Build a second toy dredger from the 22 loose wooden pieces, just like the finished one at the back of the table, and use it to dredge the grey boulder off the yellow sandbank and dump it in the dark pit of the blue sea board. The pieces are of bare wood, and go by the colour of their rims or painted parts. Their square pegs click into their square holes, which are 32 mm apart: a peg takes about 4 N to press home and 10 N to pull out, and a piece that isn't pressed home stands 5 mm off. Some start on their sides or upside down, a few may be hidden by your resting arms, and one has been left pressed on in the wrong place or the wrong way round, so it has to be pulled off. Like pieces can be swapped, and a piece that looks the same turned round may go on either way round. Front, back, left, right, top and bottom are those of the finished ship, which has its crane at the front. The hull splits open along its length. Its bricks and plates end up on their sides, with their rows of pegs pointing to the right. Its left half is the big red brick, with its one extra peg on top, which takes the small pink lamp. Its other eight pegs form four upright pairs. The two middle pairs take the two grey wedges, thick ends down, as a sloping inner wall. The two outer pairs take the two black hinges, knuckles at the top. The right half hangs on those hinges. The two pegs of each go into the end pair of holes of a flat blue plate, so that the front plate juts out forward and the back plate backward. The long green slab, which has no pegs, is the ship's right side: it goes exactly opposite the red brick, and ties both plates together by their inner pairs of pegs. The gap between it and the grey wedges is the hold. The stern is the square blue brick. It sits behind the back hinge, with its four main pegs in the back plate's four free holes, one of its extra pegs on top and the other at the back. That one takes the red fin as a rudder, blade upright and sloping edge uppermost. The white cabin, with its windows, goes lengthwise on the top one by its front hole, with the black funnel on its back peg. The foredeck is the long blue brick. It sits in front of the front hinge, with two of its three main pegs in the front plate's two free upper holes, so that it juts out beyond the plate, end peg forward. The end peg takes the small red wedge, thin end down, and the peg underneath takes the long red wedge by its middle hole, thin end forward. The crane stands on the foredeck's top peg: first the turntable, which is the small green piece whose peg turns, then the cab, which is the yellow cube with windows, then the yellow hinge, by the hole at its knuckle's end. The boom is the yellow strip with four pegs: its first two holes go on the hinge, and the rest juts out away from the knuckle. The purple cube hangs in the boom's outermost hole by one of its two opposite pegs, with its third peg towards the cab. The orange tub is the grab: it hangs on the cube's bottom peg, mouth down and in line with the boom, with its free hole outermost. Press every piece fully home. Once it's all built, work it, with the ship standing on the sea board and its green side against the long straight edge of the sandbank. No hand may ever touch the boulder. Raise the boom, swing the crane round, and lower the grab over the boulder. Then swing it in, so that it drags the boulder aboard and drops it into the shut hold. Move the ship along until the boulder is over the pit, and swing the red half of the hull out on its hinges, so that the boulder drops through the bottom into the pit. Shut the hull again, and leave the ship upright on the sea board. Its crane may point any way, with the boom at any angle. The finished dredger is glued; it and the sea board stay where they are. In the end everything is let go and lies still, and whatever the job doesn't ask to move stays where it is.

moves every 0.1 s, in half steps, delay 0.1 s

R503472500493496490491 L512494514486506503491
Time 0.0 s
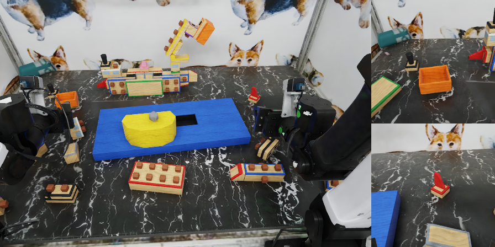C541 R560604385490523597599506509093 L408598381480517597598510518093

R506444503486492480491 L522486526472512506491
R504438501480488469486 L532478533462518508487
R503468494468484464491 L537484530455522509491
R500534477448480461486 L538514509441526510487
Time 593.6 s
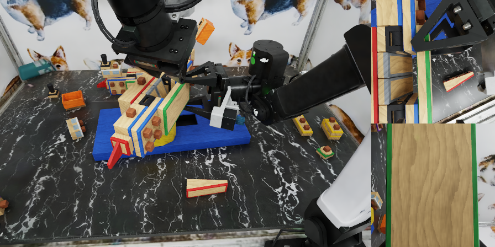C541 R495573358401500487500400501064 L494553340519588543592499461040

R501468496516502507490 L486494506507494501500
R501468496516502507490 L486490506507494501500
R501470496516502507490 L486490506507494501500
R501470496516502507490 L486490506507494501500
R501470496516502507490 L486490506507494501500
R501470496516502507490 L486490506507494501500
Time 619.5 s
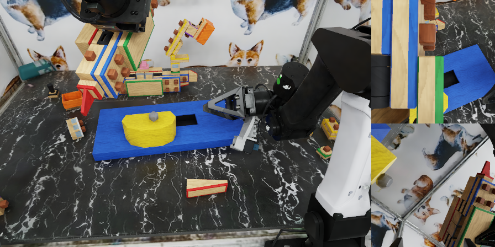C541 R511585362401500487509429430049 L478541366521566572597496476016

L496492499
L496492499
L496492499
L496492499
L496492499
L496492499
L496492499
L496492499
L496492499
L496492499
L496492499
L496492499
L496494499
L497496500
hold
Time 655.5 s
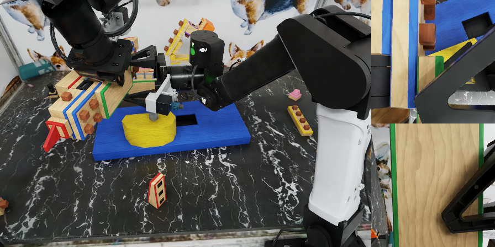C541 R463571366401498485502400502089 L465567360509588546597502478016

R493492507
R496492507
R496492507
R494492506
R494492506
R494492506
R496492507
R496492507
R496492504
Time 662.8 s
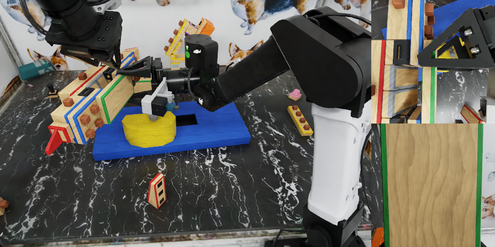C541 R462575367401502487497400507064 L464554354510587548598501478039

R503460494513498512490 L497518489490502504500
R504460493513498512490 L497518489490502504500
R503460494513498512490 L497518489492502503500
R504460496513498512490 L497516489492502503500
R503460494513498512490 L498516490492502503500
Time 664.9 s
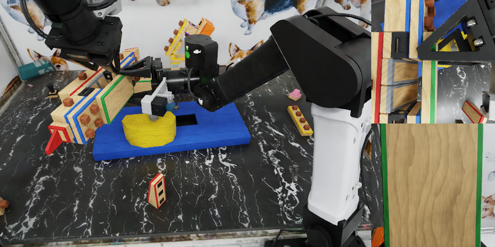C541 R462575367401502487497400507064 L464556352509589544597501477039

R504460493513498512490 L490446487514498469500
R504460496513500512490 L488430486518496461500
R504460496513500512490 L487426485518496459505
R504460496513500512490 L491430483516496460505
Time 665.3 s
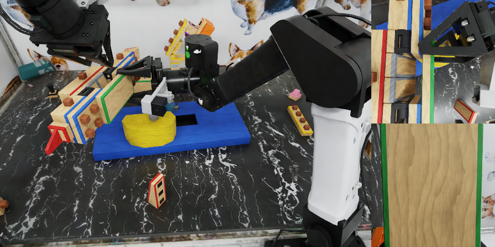C541 R462575367401502487497400507064 L461548350521584550597489478041

R504462493513498512490 L494436483513496460506
R504462493512498511490 L497438483513498460500
R504432501510502513490 L494440483515498462500
R503404508509506514490 L495438482513500463500
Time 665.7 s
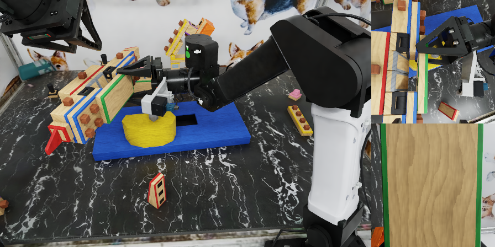C541 R462575368401502487497400507064 L459540345535576555594473478046

R502398510509506514490 L500450489512500470500
R503392514503508511490 L500448489512500470505
R507396515497510509490 L498444484514502469505
R507404515492512506490 L494438477515502467505
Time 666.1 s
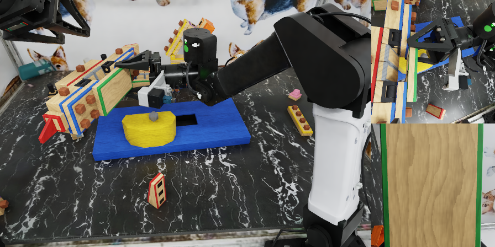C541 R461571370401502490496401512064 L458535343542570557590464477050

R507412515487514504490 L491432472518502464500
R510416518485514505490 L492432468518504464500
R510418518485514505490 L492436470515504464500
R513416518486514506490 L495436470516506466505
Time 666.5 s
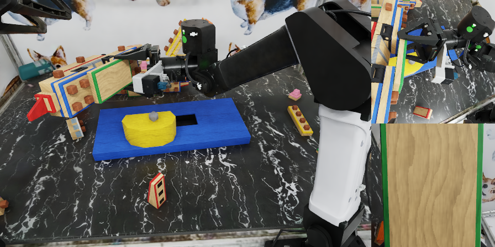C541 R461569373400507496492404527064 L455527337553560561584453473052

R516412518489514506490 L497438469516506466505
R517410517489516506490 L498438465516508466500
R517408517490516507490 L495438462516508466500
R517408514490514507490 L495438462516508469500
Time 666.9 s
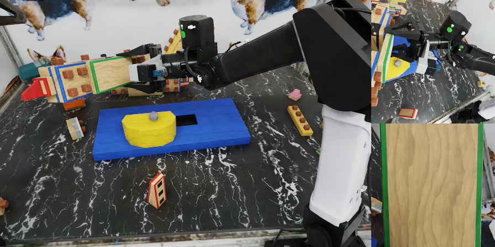C541 R462570377401514504489410543064 L452520330563547563575442468056

R517408514490514507490 L496438458516510469500
R519408512490514507490 L499442455516512469500
R519406512492514509490 L499446455514512469500
R520406511492514509490 L506456453506514467500
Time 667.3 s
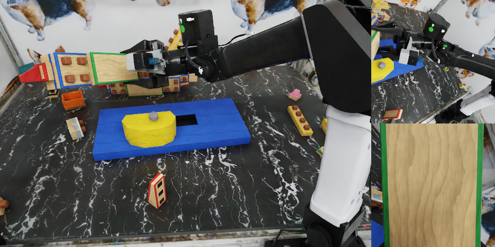C541 R463571380403521509488417555064 L450515323569537562567436463056

R519404510493514510490 L515464456501518467500
R520404508493514510490 L526488478490518476500
R520404508495514511490 L534504497481516482500
R521402507495514511490 L537514511476514488500
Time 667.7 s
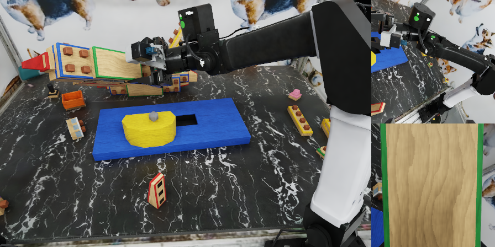C541 R465572382406529516489428569064 L452516319577534554558426465056

R520400508495514511490 L541524520474514492500
R521400507495514511490 L537530528472510495500
R520398505496514513490 L533534526472508498500
R521400504496514513490 L529532525472508498500
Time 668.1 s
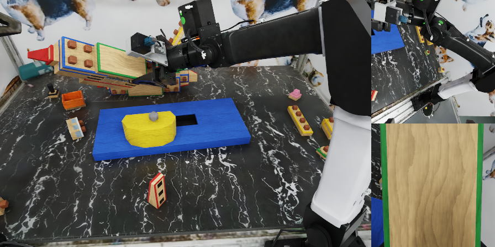C541 R468573384409537520492439579064 L458522324578543545557421476056

R521402504496516513490 L526534522472506498500
R521400504497516514490 L524538521472506498500
R521400504497516514490 L524540521470506499500
R521400504497516514490 L523540519470504499500
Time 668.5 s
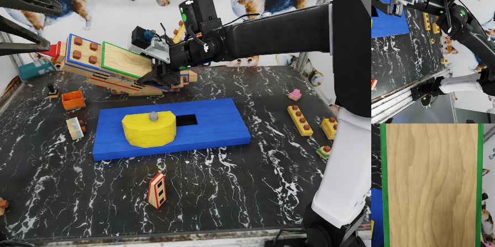C541 R471575384414544524497449586064 L461529327578551537558420487056

R521398507499516513490 L522540521470504499500
R521400504500516514490 L519544518467502499500
R521400504500516514490 L517542517467502499500
R523402502500516514490 L519544515467502499500
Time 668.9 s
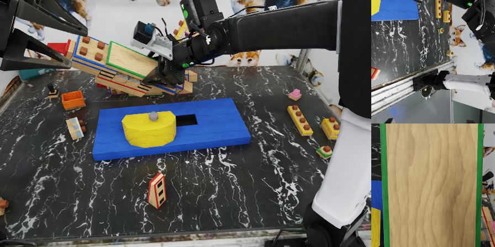C541 R475576385419552527505459591064 L464538332576559526561421502056

R523402502499516513490 L517544514467502499500
R523404502500516514490 L516544512467500499500
R524404501500516514490 L516546512465500499500
R523406500500518514490 L514548511463500501500
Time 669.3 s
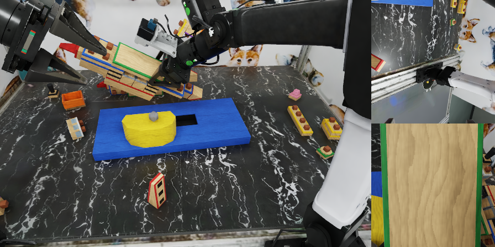C541 R480577385425560529513470595064 L467547335574565515563424516056

R523408500499518513490 L513548510463498501500
R523408500502518513490 L513548507463498501500
R524410498502518513490 L513548504462498499500
R525412500502520513490 L511548505462496499500
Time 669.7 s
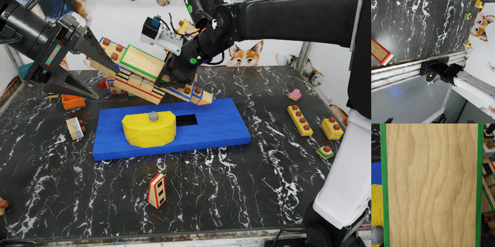C541 R485578384432567530522479595064 L469556337572570503566431530056

R527414498500520511490 L510548504460496501500
R527414498500520511490 L510548501460496501500
R527416498502520510490 L510546498459496499500
R527418495502520510490 L508548497459494499500
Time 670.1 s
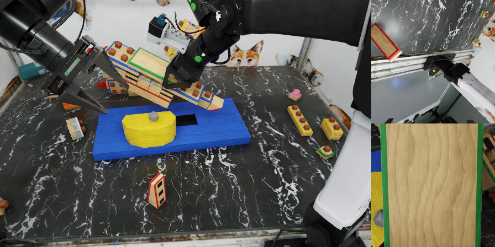C541 R491579383440574530532488594064 L470565338569571492567440543056

R528422494502522510490 L507546496459494499500
R530424492502522510490 L507544493458494501500
R531428494500522508490 L508544491458494501500
R532428495502522507490 L507544490456492502500
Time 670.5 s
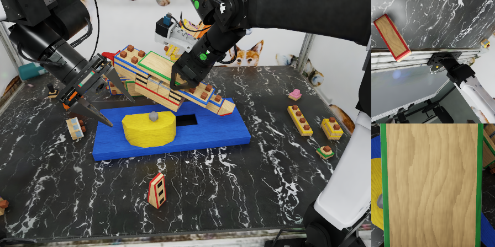C541 R497580380450581530544495589064 L472574339567571479568452556056

R534430494502524507490 L507544487455492501500
R534432491503524506490 L505544486455490501500
R537434488503524506490 L504542484453490502500
R537436488501524504490 L505542483455490504500
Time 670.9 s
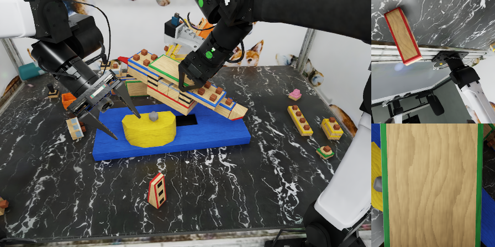C541 R503580378458586529554498584064 L472582338566568469568465565056

R538440487501524504490 L505540483455490504500
R538442487503526503490 L504542479453488502500
R541446484501526501490 L505542477452488504500
R542448482501526501490 L507542476455488504500
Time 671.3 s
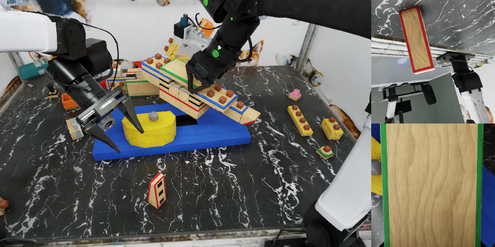C541 R510580374468591527565500576064 L473591335564563457566483573056

R545448482501526499490 L508542477455488504500
R546452481501526499490 L511544474460488504500
R548454479503526497490 L515544473465490502500
R548458477503526497490 L512526481476492499500
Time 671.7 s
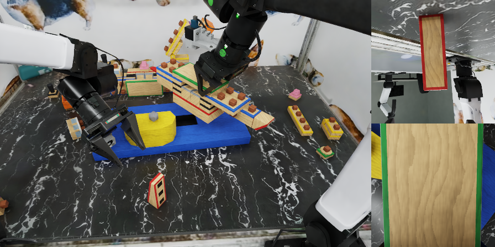C541 R517579371477594525574500567064 L473600332564558450563498577056

R546462478503524497490 L511508488483494497500
R538464481504520499490 L510494496489494497500
R531472485504516499490 L507492493489494497500
R525478488506512500490 L506492491489496497500
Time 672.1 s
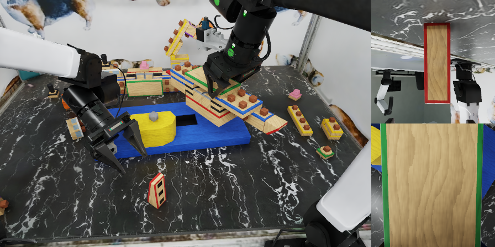C541 R521579368483596523580499560064 L474601332564558450563498578056

R522480491507510501490 L506492491489496497500
R521482490507510501490 L504492490489496497500
R522488488506510500490 L504492490489496497500
R524492487504510499490 L504492490489496497500
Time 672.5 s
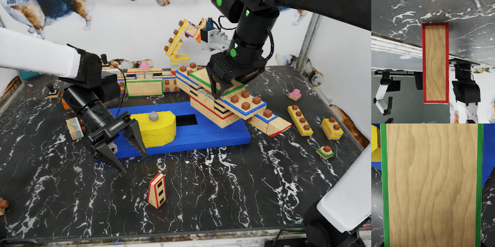C541 R523579367485596524582499557064 L474601332565558450562498578056

R522492488504508499490 L504492490489496497500
R518488490506506500490 L503492489489496497500
R514484494509504503490 L503492489487498499500
R513482496509502503490 L503492489487498499500
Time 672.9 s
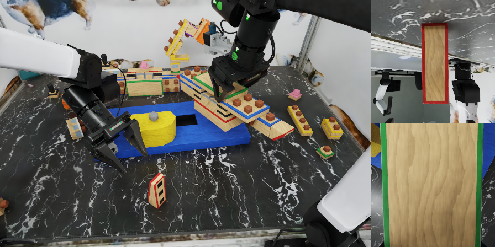C541 R524580366488597522584498555064 L474601332565558450562498578056

R511482497509502503490 L504490490489498497500
R510482498509502503490 L504490490489498497500
R510482498509502503490 L504490490489498497500
R510482498509502503490 L504490490489496497500
R510482498509500503490 L504490490489496497500
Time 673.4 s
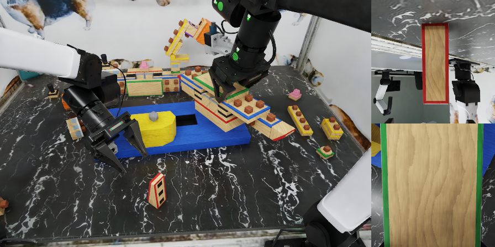C541 R525580365488597522584498554064 L474601332565557450562498578056

R510482498509500503490 L503492489489498500500
R507484498509500503490 L501494490489498500500
R506488500506500503490 L501494490489498500500
R504490501 L501494490489498500500
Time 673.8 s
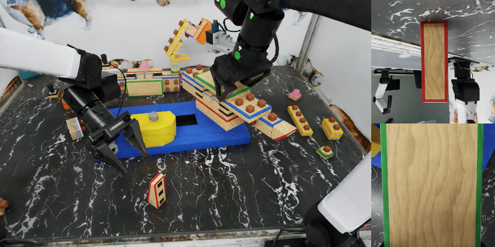C541 R525579365487596524584498554064 L474601332565557450562498578056

R504490501 L501494490490498502500
R504490501 L501492490490498502500
R503490500 L501492490490498502500
R503490500 L501492490490498502500
R503490500 L500492492490498502500
R503490500 L500492492492498500500
R503490500 L500494492492498500500
R503490500 L501494493492498500500
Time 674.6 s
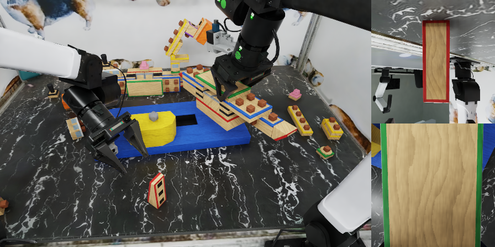C541 R526578365487596525584498554064 L474601332565556449562499578056

R501492501 L501494493492498500500
L500494494492498500500
L501494493492498500500
L500494494492498500500
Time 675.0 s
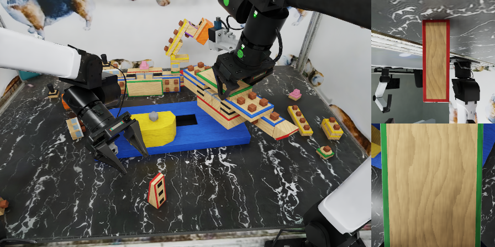C541 R526578365487596525584498553064 L474601332565556449562499578056

L500494494493498499500
L521506487493506499500
L538514478494512500500
L548520477494514500500
L542514488497510497500
L534510497
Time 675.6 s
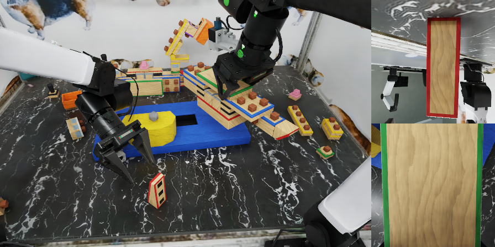C541 R526578365487596525584497554064 L480604327560555442569502572056

L527510498
L524510495
L520510491
L515510490
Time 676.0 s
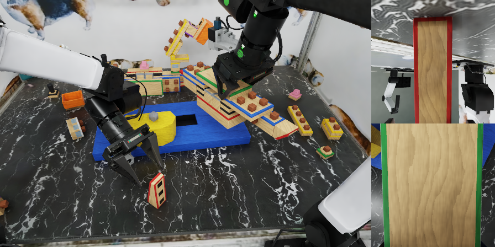C541 R526577365486596526584497554064 L483606326560555442569501572056

L514508491
L514508491
L513504493
L510500496
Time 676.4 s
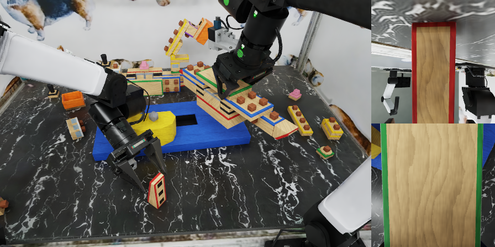C541 R526577365486596526584497554064 L485608325560555442569502573056

L508498497
L506496497
L506496497
L504494499
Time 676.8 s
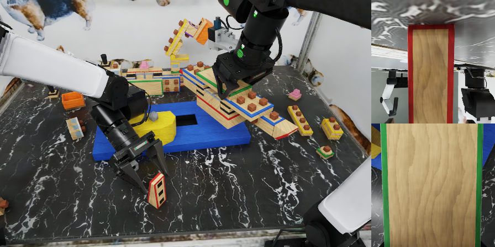C541 R526577365486596526584497554064 L485608325560556442568501573056

L503494497
L503494497
L503494497
L501494496
L501494496
L500494497
L501494499
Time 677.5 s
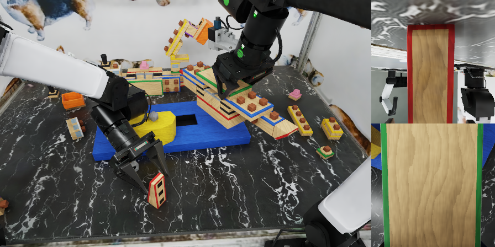C541 R526577365486596526584497554064 L486608324560555442568502573056

L501494499
L501494499
L501494499
L501494499
L501494499
L501494499
L500496500
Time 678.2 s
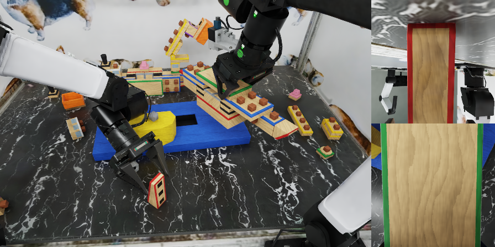C541 R526577365486596526584497554064 L486608324561554442568502573056

L500496500
L500496500
L500496500
L500496500
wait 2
